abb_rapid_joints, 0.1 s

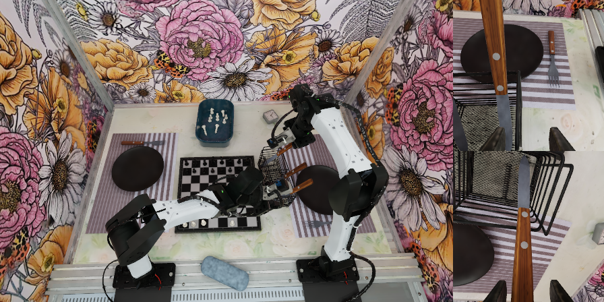R joints 13 113 115 -82 1 -99, 401 -215 188, 18 1 -98, 91 38 17, 39. L joints -59 101 63 4 21 13, 201 -146 142, 9 -85 -52, -99 -11 1, 37. Camera -92 38 927, 53 -2 -85, -3 -100 0
T_ROB_R: MoveAbsJ [12.8,113.2,115.4,-81.7,1.1,-99.4], vmax, fine, tool0;
T_ROB_R: g_MoveTo 38.9;
T_ROB_L: MoveAbsJ [-59.1,101.1,62.7,3.8,21.3,13.5], vmax, fine, tool0;
T_ROB_L: g_MoveTo 36.5;

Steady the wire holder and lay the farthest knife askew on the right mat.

T_ROB_R: MoveAbsJ [12.7,113.2,115.5,-82.4,1.2,-98.7], vmax, fine, tool0;
T_ROB_R: g_MoveTo 38.1;
T_ROB_L: MoveAbsJ [-59.3,101.3,63.2,4.4,19.9,12.7], vmax, fine, tool0;
T_ROB_L: g_MoveTo 33.1;
